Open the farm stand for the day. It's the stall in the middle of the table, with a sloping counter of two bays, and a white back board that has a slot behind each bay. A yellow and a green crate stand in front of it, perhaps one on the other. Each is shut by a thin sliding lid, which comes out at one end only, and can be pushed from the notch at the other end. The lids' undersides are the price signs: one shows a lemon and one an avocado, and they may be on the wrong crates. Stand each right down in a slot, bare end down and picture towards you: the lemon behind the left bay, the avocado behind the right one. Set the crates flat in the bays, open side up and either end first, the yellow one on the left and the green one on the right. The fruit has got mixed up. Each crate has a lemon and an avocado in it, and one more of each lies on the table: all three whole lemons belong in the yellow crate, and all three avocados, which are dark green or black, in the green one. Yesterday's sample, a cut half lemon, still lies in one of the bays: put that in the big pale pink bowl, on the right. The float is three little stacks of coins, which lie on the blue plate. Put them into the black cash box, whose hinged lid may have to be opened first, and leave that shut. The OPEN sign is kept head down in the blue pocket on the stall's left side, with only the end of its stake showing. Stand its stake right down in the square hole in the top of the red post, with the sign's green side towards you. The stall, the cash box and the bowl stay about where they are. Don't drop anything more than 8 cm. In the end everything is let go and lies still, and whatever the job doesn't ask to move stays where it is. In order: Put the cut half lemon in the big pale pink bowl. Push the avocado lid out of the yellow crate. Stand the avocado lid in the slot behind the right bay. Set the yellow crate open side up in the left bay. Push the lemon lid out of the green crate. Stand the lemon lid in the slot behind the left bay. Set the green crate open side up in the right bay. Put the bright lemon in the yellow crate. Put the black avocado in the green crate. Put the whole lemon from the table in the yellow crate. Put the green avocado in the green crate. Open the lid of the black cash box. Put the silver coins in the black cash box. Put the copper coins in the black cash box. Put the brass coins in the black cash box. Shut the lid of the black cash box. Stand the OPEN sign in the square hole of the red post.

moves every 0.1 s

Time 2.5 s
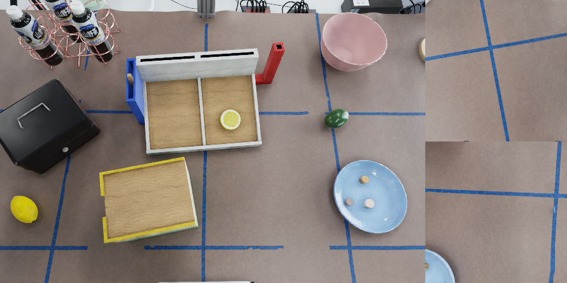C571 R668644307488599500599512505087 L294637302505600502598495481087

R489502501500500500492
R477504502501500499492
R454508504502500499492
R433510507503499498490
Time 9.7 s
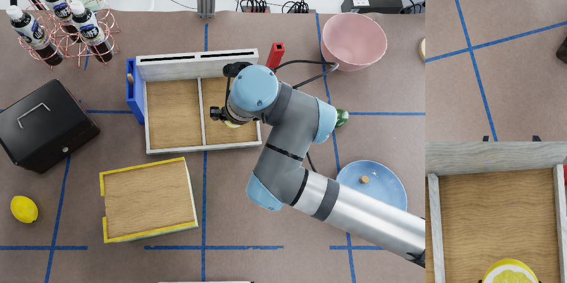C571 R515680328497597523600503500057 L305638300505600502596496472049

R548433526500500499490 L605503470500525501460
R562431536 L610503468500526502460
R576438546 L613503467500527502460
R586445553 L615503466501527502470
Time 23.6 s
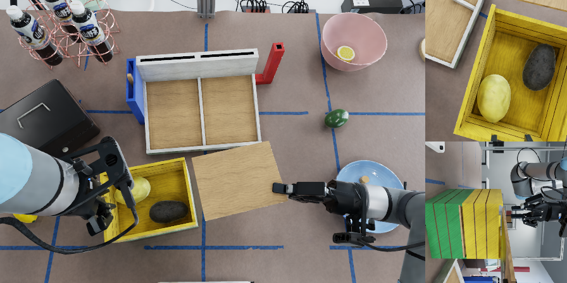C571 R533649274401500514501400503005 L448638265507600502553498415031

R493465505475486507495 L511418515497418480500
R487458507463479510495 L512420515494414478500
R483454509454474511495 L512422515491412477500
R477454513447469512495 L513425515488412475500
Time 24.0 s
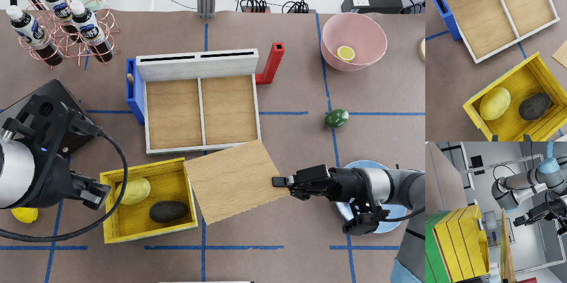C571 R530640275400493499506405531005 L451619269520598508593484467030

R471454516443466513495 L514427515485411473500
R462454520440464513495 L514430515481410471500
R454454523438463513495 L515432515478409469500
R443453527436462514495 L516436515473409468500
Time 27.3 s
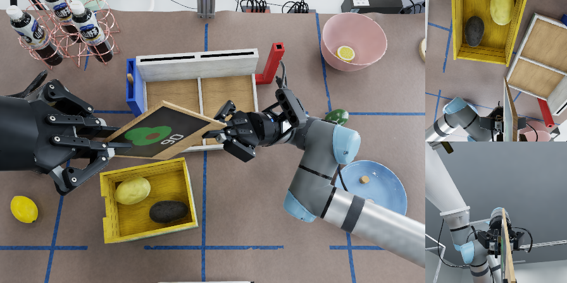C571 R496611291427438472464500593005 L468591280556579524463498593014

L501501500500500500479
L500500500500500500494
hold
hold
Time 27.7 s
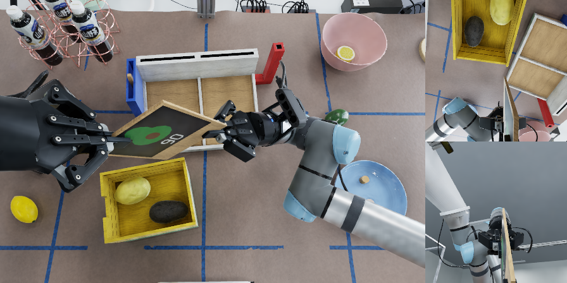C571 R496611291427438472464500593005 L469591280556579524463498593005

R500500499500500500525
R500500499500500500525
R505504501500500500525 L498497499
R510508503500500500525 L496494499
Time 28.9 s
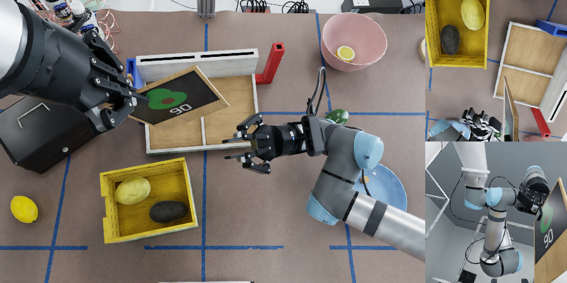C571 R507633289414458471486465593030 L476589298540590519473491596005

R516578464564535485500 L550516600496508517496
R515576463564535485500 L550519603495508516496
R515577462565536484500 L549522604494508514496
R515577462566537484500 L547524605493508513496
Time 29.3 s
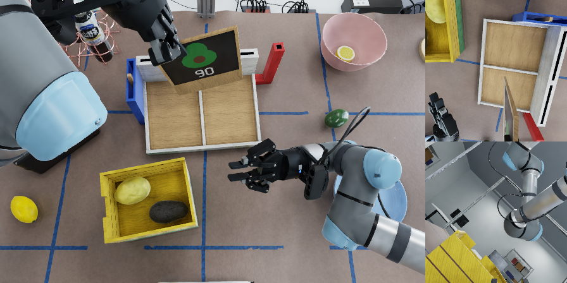C571 R509648282405477480502429571030 L486593319529595514480491598005

R515575463564536484500 L544525605492508511496
R516573465563534483500 L542525604492508510496
R515564470555530484500 L535524598492507509496
R514555474546525485500 L530523593493506507496
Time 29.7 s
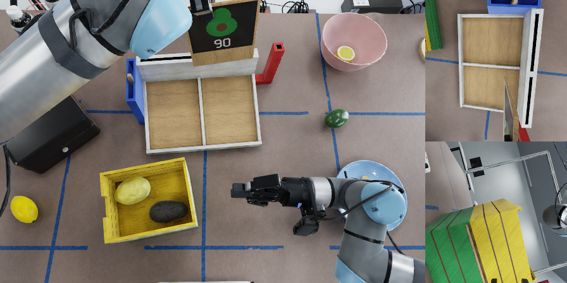C571 R512666273400494503506403523030 L498601347519598505488497599005

R512538482532517489500 L522524577495504505496
R508524488520510492500 L515525564497502504496
R505513494511505496500 L509525544498501502496
R503507497505502498500 L505525529
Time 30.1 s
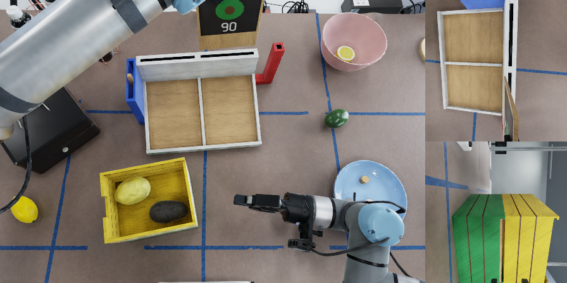C571 R514673270401500514501400502030 L502607362516599502490500600005

R502503498 L503521516
R502502499 L502517509
R502502499 L502511504
R502502500 L503507501
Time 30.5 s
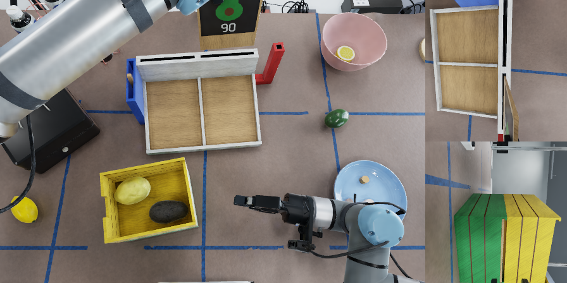C571 R514674269401500514500400500030 L502612366516599501490500600005

R502501500 L502503500
L502501500
hold
hold
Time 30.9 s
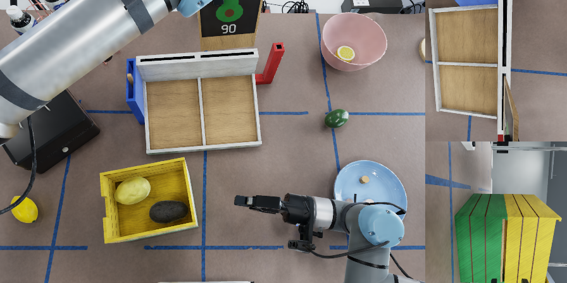C571 R514674269401500514500400500030 L502613367516599501490500600005

hold
L501498499
L501498499
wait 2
L501500499
L501501500
L501504500
L501506500
L501509501
L501511501500500499496
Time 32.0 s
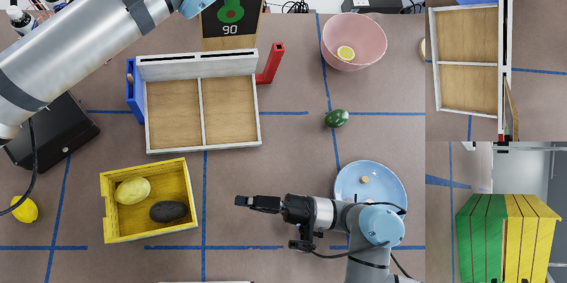C571 R515674269401500514500400500030 L503614366516599501491500600005

L501513501
L500514501
L497515500
L496515500
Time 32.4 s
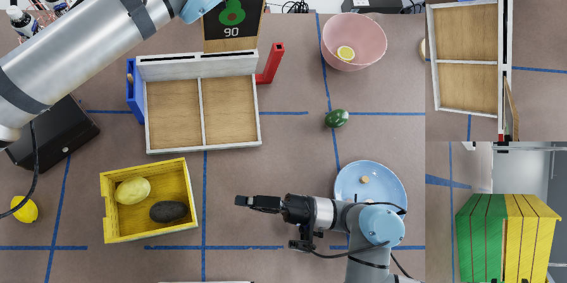C571 R515674270401500514500400500030 L504616366517599501491500600005

L494515500
L494515500
L493515500
L493515500
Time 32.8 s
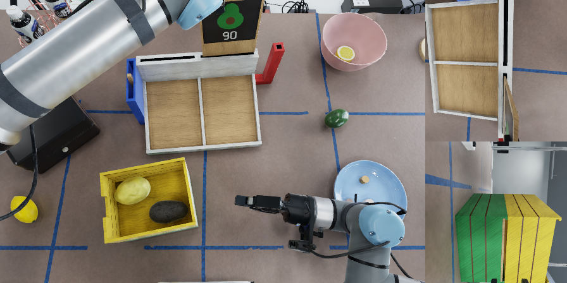C571 R515674270401500514500400500030 L503619366517599501491500600005

L494516501
L496516501
L497517501
L498518501
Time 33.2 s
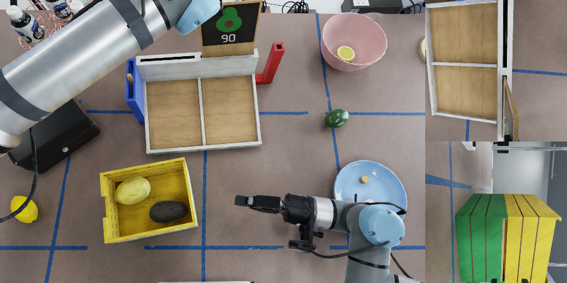C571 R515674270401500514500400500030 L503621367517599502491500600005

L499520500499500502496
L500500500500500500496
L500500500
L498492503
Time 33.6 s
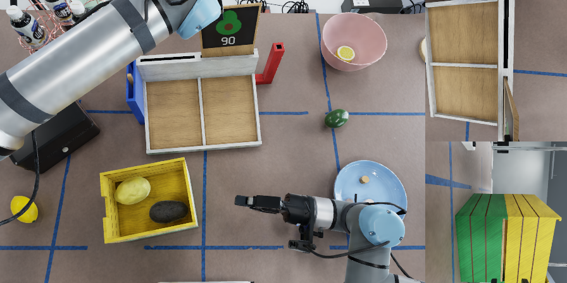C571 R515674270401500514500400500030 L503624366516599501491500600005

L498492504
L498495503
L498497503
L499498502
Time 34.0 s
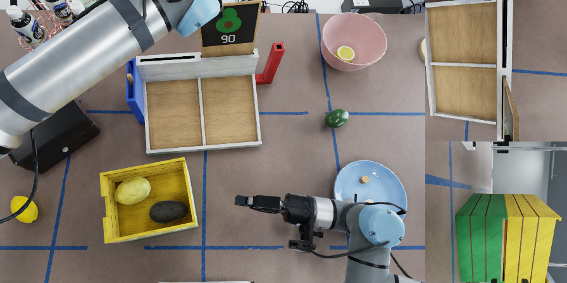C571 R515674270401500514500400500030 L503622367517599502491500600005

L499498502
L499496502
L499494502
L499490502
L500486502
L500484501
L501482501
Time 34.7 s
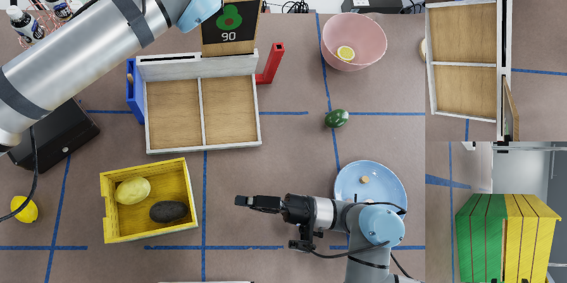C571 R515674270401500514500400500030 L503620367517599502491500600005

L500484501
L500486501
L500490501
L499493501
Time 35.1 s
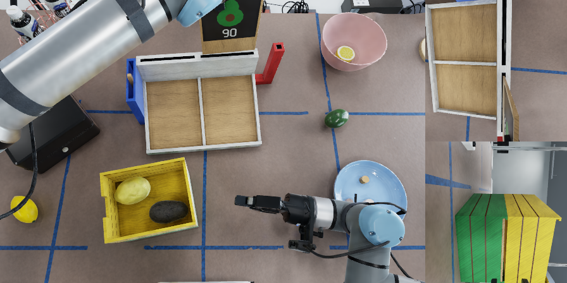C571 R515674270401500514500400500030 L503617367517599502491500600005

L499496501
L499497502
L499498502
L499498502
L499498502
L498499502
L498499502
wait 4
L500501500
L501502499
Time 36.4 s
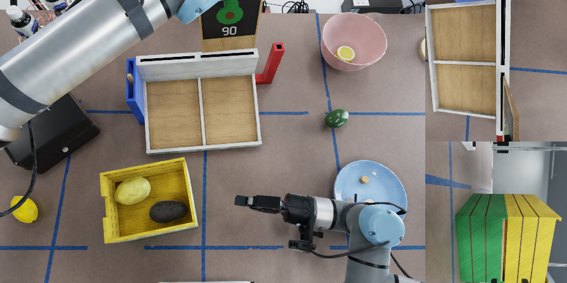C571 R515674270401500514500400500030 L503616367517599502491499600005

L500505499
L500507499
L499510498
L498513498
L497515498
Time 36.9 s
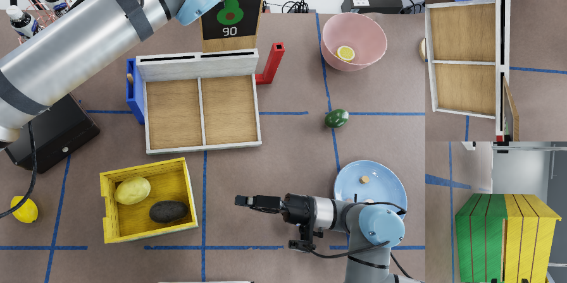C571 R515674270401500514500400500030 L503617367517598502491499600005

L496515498
L496516498
L495516498
L496517498
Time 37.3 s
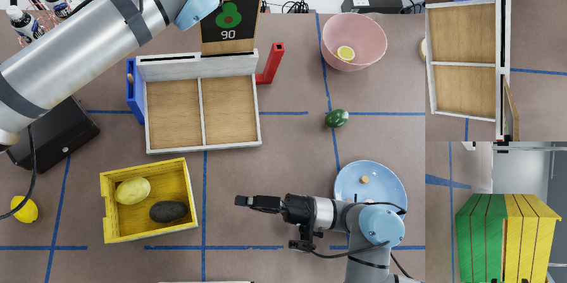C571 R515674270401500514500400500030 L502619367517598502491499600005

L497517498
L498519498
L500500500500500500496
L500500500
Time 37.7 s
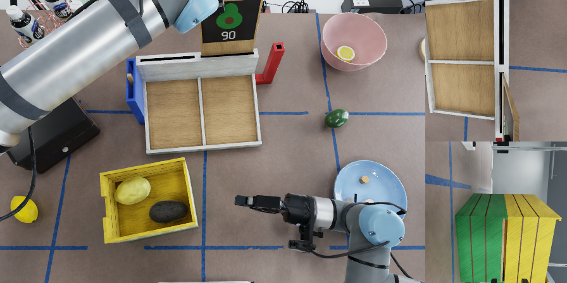C571 R515674270401500514500400500030 L503620367518598503492498600005

L499499500
L499498500
hold
hold
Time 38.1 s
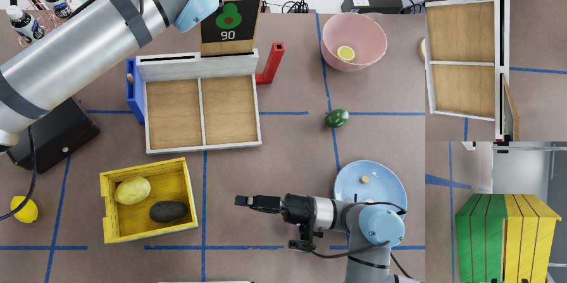C571 R515674270401500514500400500030 L503620367518598503491499600005

hold
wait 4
L500499499
L501497499
L501495498
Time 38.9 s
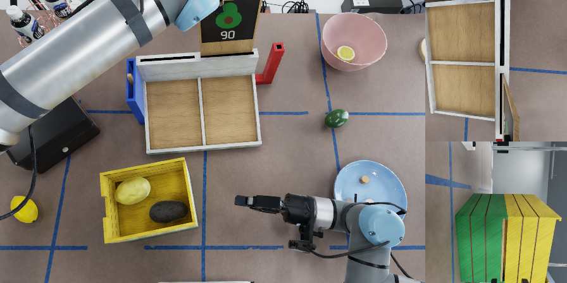C571 R515674270401500514500400500030 L503619367518598503491499600005

L502493498
L502492498
L502493498
L502494498
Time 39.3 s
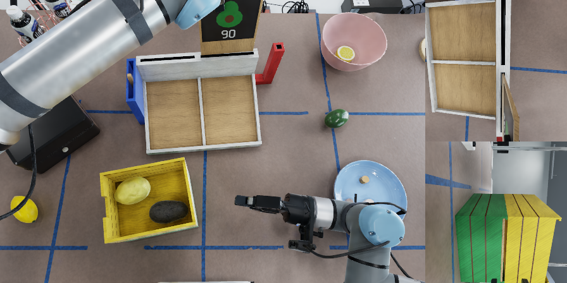C571 R515674270401500514500400500030 L503618367518598503491499600005

L501496499
L501497499
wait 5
L501500500
hold
L500502501
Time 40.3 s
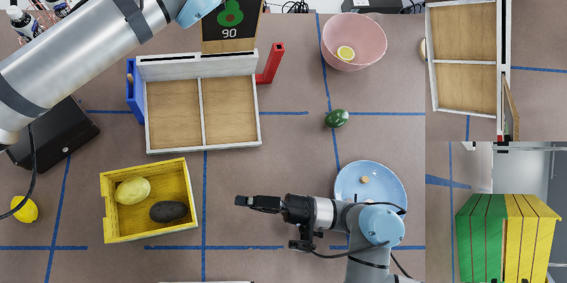C571 R515674270401500514500400500030 L504617366518598503491499600005

L500503501500500499496
L499506501
L498508501
L496511501
L494514501
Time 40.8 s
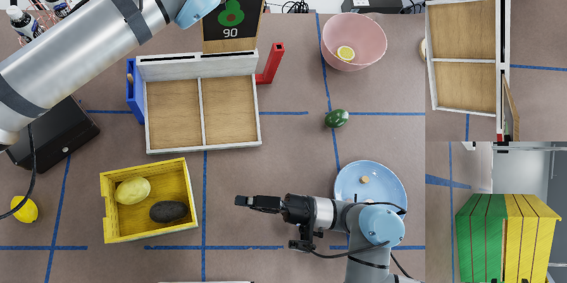C571 R515674270401500514500400500030 L504617367519598503491498600005

L494515500
L494516499
L495518499
L496519499
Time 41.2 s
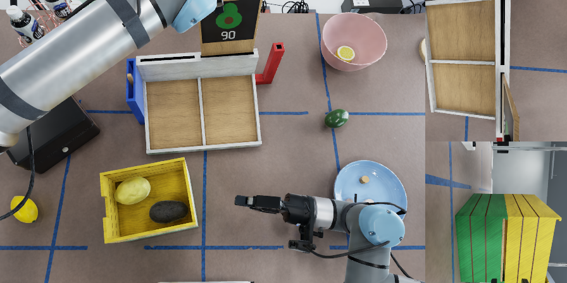C571 R515674270401500514500400500030 L503620367519598503491499600005

L498520499
L499521499
L499517499
L500518499499500501496
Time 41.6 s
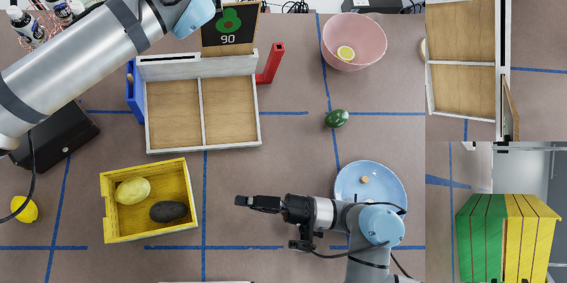C571 R515674270401500514500400500030 L503623367519598503491499600005

L500518500
L500516500
L501516500499499502496
L502516499
